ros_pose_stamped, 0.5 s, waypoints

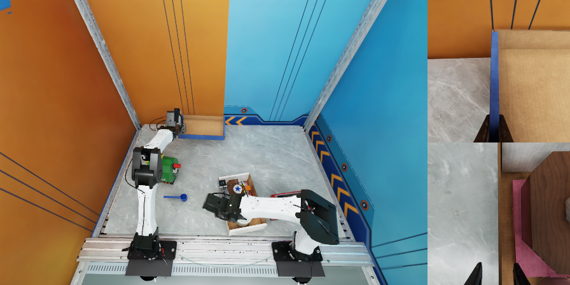R 178 3 65, 47 9 -88, 17 -99 -1, 31. L 629 258 114, 76 -2 -65, -3 -100 -1, 9. Camera -123 40 882, 64 1 -77, 1 -100 0
right_pose: {position: {x: 0.1775, y: 0.0028, z: 0.0652}, orientation: {x: -0.965, y: -0.081, z: -0.246, w: 0.025}}
right_gripper: {position: 0.0309}
left_pose: {position: {x: 0.6290, y: 0.2580, z: 0.1144}, orientation: {x: 0.909, y: -0.015, z: 0.417, w: 0.002}}
left_gripper: {position: 0.0086}

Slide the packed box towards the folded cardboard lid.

right_pose: {position: {x: 0.1757, y: 0.0000, z: 0.0598}, orientation: {x: -0.967, y: -0.086, z: -0.240, w: 0.023}}
right_gripper: {position: 0.0317}
left_pose: {position: {x: 0.6305, y: 0.3287, z: 0.1699}, orientation: {x: 0.900, y: -0.016, z: 0.436, w: 0.007}}
left_gripper: {position: 0.0000}
